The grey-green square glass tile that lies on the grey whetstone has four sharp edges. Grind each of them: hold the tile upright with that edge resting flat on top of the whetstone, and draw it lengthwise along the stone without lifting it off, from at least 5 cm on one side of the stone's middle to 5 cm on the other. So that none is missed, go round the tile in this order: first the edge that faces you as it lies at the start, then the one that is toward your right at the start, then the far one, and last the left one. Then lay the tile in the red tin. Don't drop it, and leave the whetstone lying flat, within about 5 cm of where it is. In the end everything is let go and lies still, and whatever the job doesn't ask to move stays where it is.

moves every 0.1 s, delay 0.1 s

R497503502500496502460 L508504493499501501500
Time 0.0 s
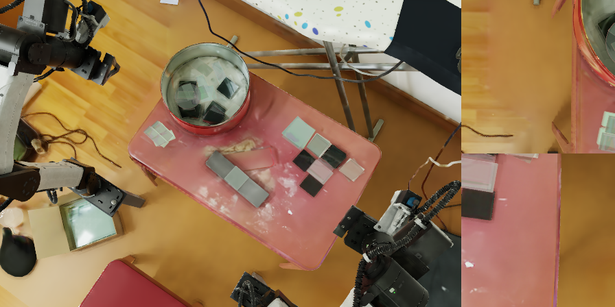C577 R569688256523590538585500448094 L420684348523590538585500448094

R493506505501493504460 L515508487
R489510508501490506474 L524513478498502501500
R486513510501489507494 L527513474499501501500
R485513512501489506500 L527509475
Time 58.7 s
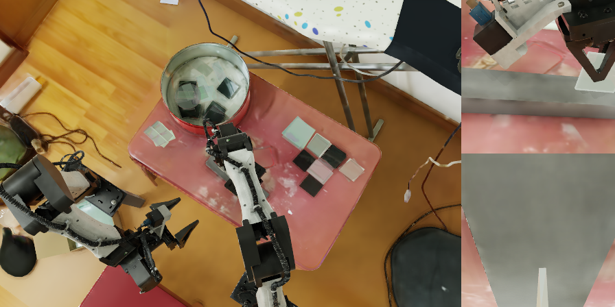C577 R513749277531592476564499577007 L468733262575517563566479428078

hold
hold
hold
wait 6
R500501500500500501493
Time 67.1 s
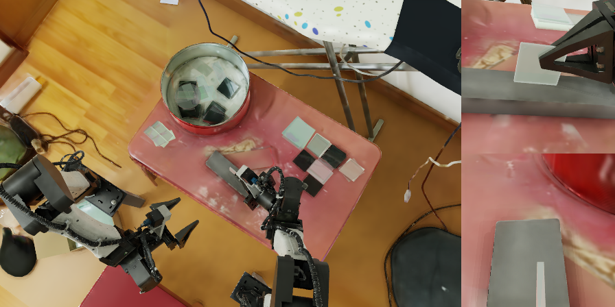C577 R499746290432539562566498575002 L468733262575517563566479428078

R509505482496499499499
R509505481495499499499
R507505484495499499499
R506505483495499499499
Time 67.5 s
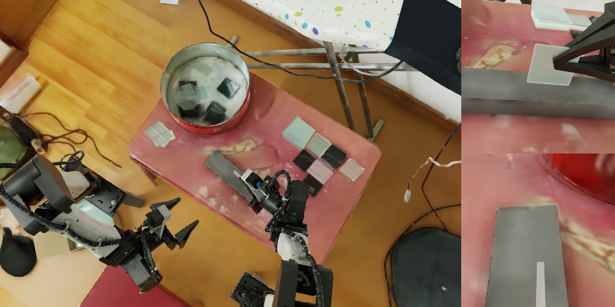C577 R502746288432539562566498575002 L468733262575517563566479428078

R506505483496499499499
R508505482496499499499
R509506482495499499499
R509506481495499500499
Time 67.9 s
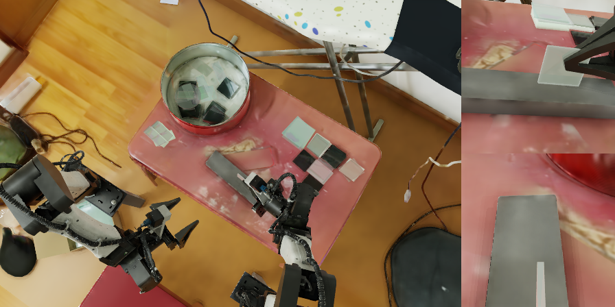C577 R505746286432539562566497575002 L468733262575517563566479428078

R508506481495499500499
R508506481495499500499
R508506481495499499499
R508506480495499499499
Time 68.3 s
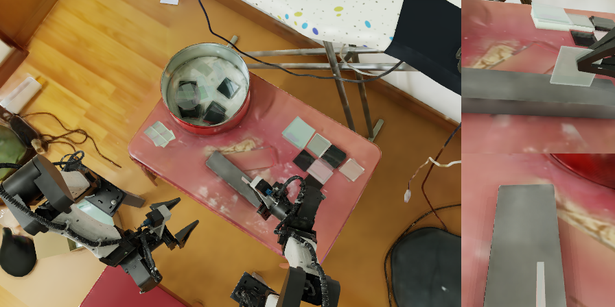C577 R508746284431539562566497575002 L468733262575517563566479428078

R507506480495500499499
R505506482495499500499
R504506483495499500499
R504506484495499500499
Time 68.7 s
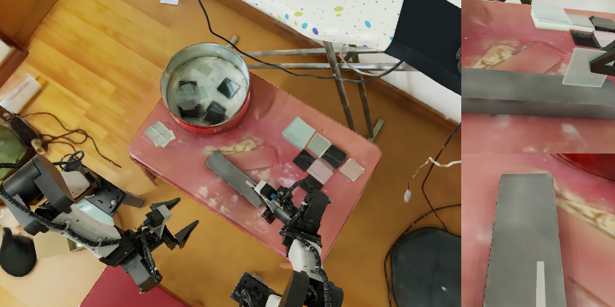C577 R511746281431538562566496575002 L468733262575517563566479428078

R505506484494500500499
R506506483494501500499
R505506485493501500499
R502505487493500500499
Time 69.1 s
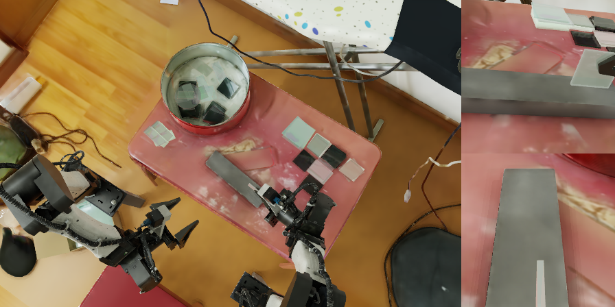C577 R513746279431538562565496576002 L468733262575517563566479428078

R500505489494500500499
R500505490494501499499
R500505491493501500499
R500505491493501500499
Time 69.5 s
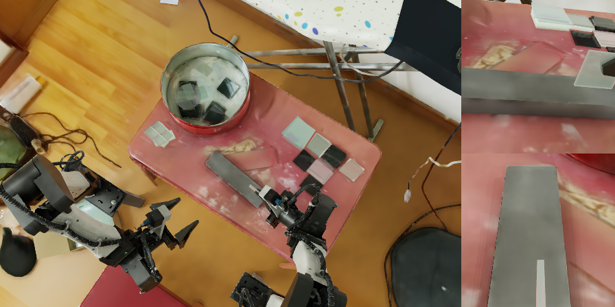C577 R513746278430538561565496576002 L468733262575517563566479428078

R500505491493501500499
R500505491493501500499
R500505491493501500499
R499489493494501495499
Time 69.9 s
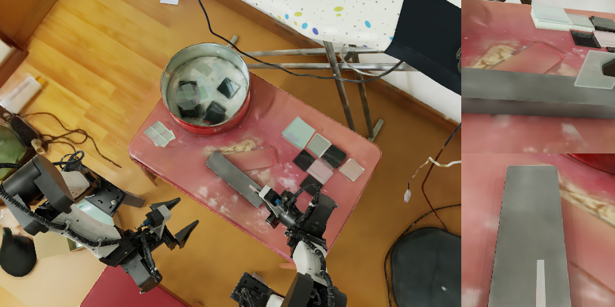C577 R513746278430538561564495576002 L468733262575517563566479428078

R498473496494502490499
R493453507496501485499
R489435522501500483499
R483435535502500483499
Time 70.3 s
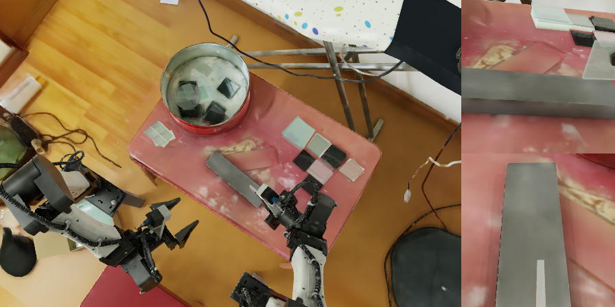C577 R512739279435547560565493575002 L468733262575517563566479428078

R480443540500502484499
R481458539498503485499
R484467538499504487499
R488476537498505488499
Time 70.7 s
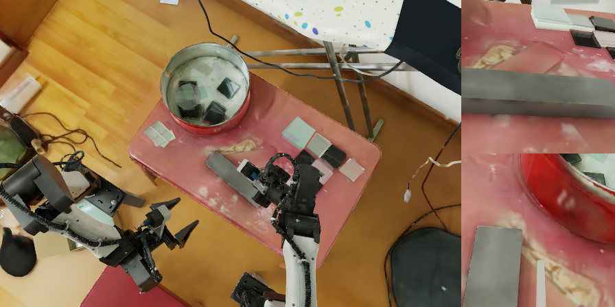C577 R505723292442555560560479577002 L468733262575517563566479428078

R492481526499504491499
R491478529502503491499
R488476532503503491499
R483474540504502490499
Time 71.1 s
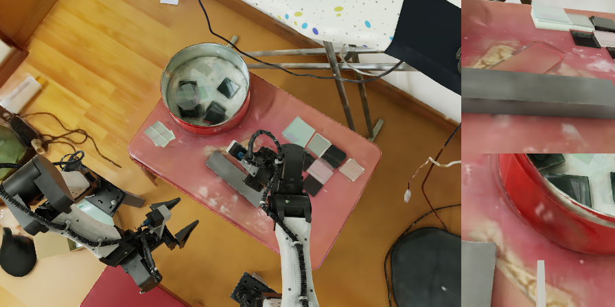C577 R502721301449563559560476577002 L468733262575517563566479428078

R486475532504501492499
R488477532505502492499
R488479534504502491499
R482479541505501490499
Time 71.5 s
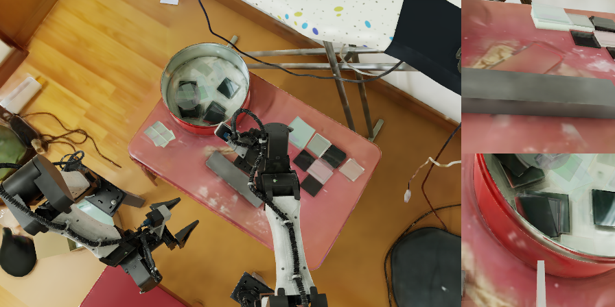C577 R497719312455567559557470576002 L468733262575517563566479428078

R485479533505501492499
R486482531505501492499
R487483533505501491499
R483483542506500489499
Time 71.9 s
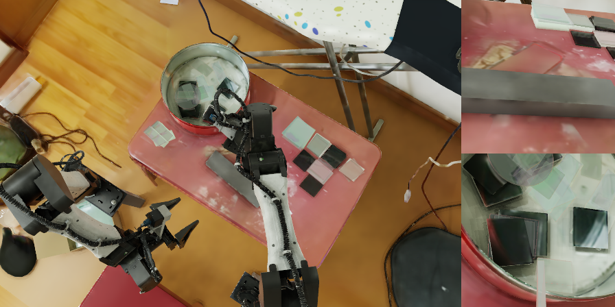C577 R492719322461570560555465576002 L468733262575517563566479428078

R485484532506499491499
R486488531505499490499
R487490532505499490499
R484491541506499488499
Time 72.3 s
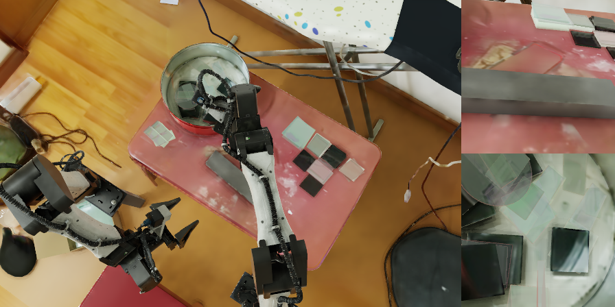C577 R488720334467573561552460576002 L468733262575517563566479428078

R486491530505499490499
R488495525505499490499
R491495522505499490499
R491494525506499490499
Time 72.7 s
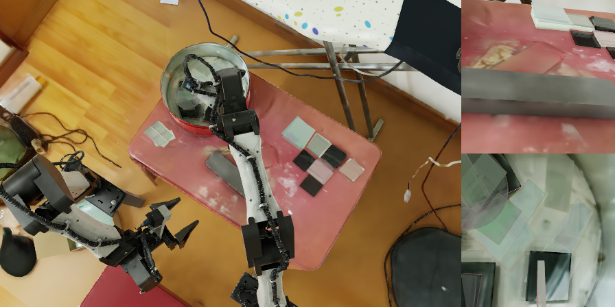C577 R484724344474575561548455575002 L468733262575517563566479428078

R491494523506498490499
R493491514505498492499
R494489511505498493499
R495488510505498493499
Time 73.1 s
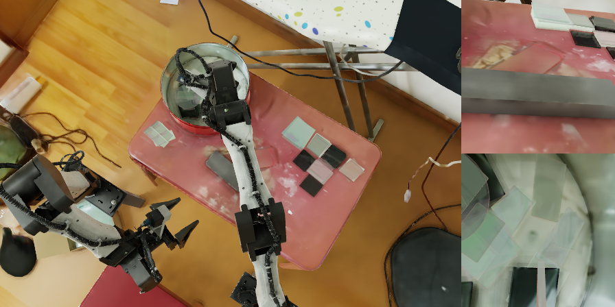C577 R482728349479576562545452575002 L468733262575517563566479428078

R494487511506498493499
R493489510505498493499
R493490509505498493499
R493489509505498494499
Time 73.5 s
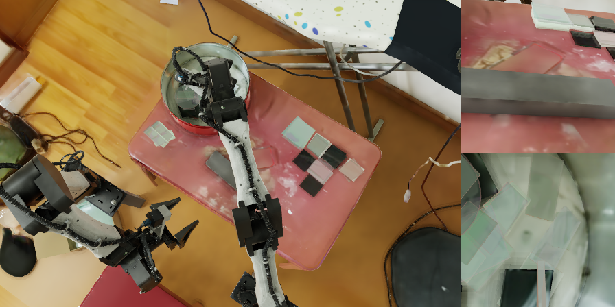C577 R482730352483576562542449575002 L468733262575517563566479428078

R494489509505498494499
R495487507505498495499
R495485506505498496499
R495483504505498497499
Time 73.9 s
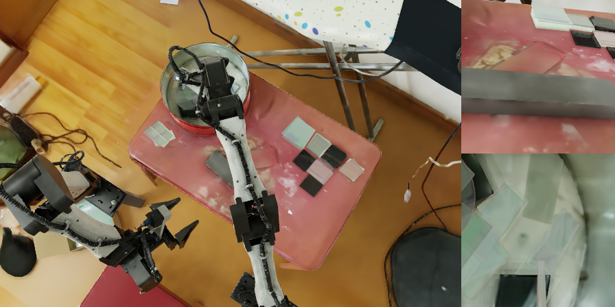C577 R482732354485577562539447575002 L468733262575517563566479428078

R494482504505498498499
R494482504505498499499
R494482504505498499499
R494484503505498499499
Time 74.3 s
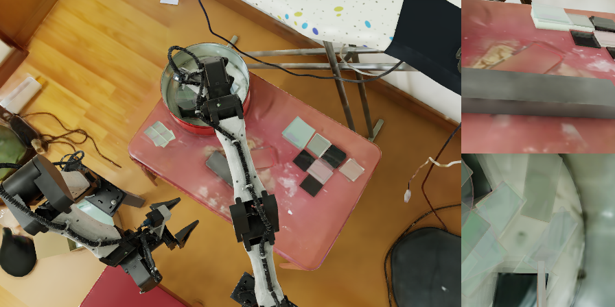C577 R481731354486577563539446575002 L468733262575517563566479428078

R496489502503499499499
R499493501
R501493502
R502497501
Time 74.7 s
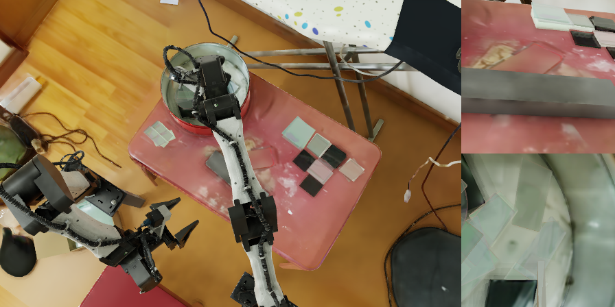C577 R480729354486575565537443574002 L468733262575517563566479428078

R502498500
R502498500
R501498500
R501498500
R501498500
R501498500
R501498500
R501498500
R501498500
R501498500
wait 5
R496506505
R493515509
R492528514
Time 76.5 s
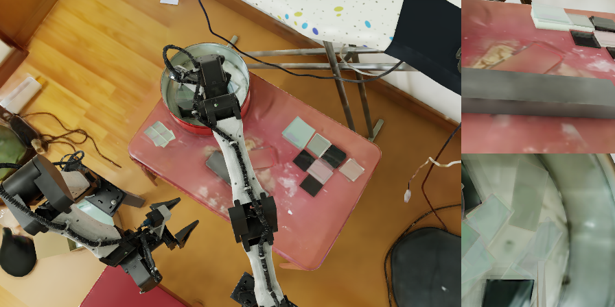C577 R480727355486574566537442573002 L468733262575517563566479428078

R493548515
R493557516497500499499
R493552517
R493538518
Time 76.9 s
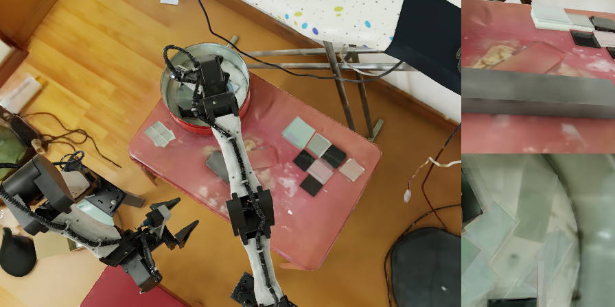C577 R479737358486576564536444574002 L468733262575517563566479428078

R493526518
R494520515503500501499
R495521511
R496523507
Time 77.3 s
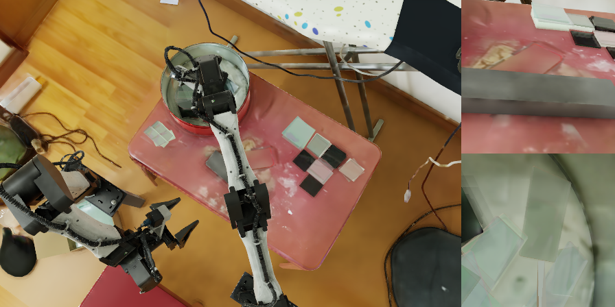C577 R478742362486575565537443574002 L468733262575517563566479428078

R496525505
R497526504
R497529501
R498527500
